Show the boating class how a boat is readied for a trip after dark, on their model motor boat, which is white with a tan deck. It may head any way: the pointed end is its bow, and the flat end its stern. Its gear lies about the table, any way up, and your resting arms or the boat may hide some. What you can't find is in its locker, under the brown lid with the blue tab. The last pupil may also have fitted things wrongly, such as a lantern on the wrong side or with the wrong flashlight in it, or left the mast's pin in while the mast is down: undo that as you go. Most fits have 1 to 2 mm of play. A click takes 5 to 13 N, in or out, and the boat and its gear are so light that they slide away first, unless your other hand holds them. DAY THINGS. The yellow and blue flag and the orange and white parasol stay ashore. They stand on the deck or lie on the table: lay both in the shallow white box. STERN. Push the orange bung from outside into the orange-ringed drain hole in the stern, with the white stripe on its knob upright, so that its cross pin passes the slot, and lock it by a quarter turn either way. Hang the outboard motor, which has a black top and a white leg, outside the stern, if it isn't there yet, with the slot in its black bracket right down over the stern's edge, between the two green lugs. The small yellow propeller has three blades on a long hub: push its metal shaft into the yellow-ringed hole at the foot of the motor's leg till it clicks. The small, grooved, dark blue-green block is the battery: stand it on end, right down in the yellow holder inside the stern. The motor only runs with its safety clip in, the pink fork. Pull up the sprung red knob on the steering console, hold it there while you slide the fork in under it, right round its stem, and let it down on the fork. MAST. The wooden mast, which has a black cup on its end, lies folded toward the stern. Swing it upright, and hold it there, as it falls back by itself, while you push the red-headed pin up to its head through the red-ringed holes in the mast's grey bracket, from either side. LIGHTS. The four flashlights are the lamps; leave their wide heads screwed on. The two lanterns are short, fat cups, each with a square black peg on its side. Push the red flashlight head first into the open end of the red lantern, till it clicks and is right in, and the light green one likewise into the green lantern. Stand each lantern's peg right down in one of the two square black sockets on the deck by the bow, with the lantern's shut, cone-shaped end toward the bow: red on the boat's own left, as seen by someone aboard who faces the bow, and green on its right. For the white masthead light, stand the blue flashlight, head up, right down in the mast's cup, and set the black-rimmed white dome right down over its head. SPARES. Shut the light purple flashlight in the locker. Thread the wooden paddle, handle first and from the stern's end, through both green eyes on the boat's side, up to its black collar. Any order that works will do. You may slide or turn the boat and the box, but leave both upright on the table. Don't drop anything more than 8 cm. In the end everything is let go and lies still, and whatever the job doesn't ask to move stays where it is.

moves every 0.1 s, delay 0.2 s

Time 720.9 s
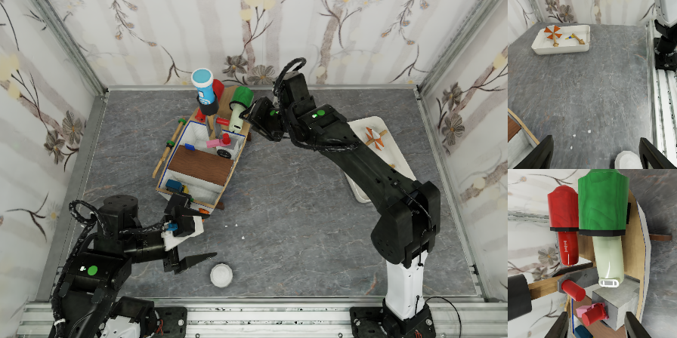C563 R496661371435565540564575483047 L480667287588541525524509403079

L492541472496514499500
L493539473497514498500
L492538475497513498500
L493536476498513497500
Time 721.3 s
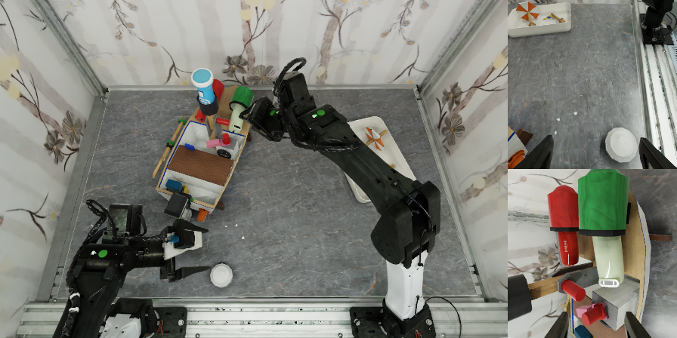C563 R496661371435565540564575483047 L476682282587547514513506401079

L494531478499511497500
L497522481500509497500
L498518484500507497500
L498515487500505498500
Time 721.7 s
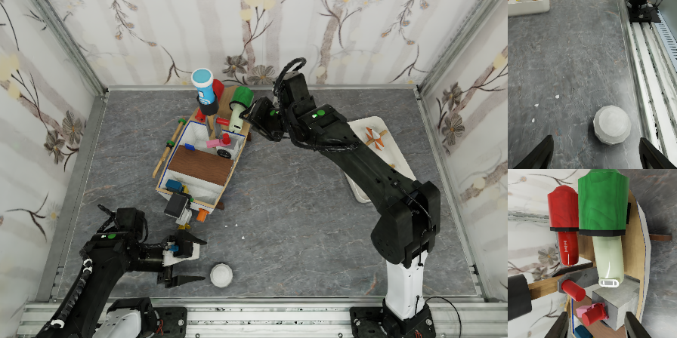C563 R496661371435565540564575483047 L472696278587548503502502400079

L498516488498504498500
L498514489498503499500
L499511490498502499500
L499509490497502499500
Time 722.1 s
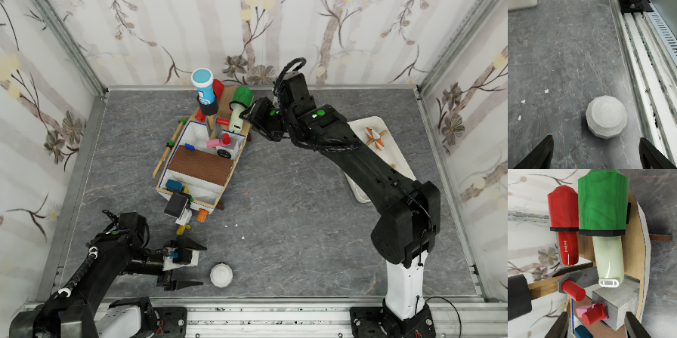C563 R496661371435565540564575483047 L470701277588548499497503400079

L500508489496501498500
L500508489496501498500
L500507489496501498500
L500505490495501498500
